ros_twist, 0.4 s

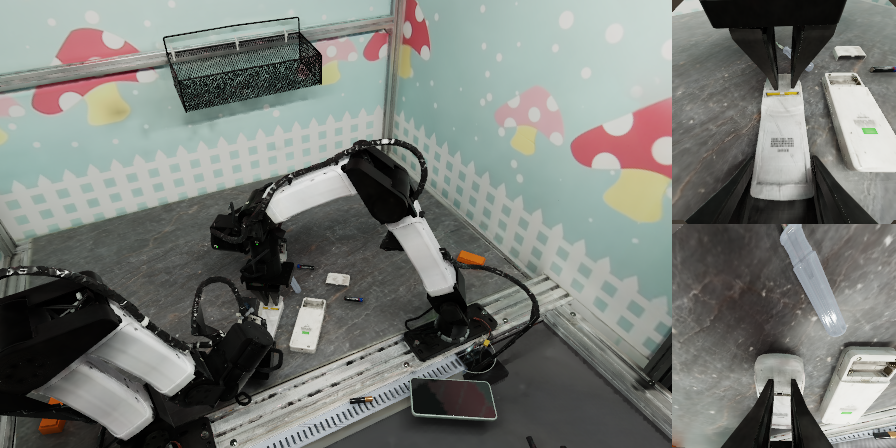R 225 18 33, -3 1 -100, -54 -84 1, 15. L 141 78 13, 69 -46 -56, -57 -82 -2, 52. Camera -416 156 759, 71 -33 -63, -43 -90 -1

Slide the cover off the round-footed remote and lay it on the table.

right_twist: {linear: {x: 0.002, y: -0.001, z: 0.000}, angular: {x: 0.01, y: 0.00, z: 0.00}}
right_gripper: {position: 0.014}
left_twist: {linear: {x: 0.000, y: 0.000, z: 0.000}, angular: {x: 0.00, y: 0.00, z: 0.00}}
left_gripper: {position: 0.012}
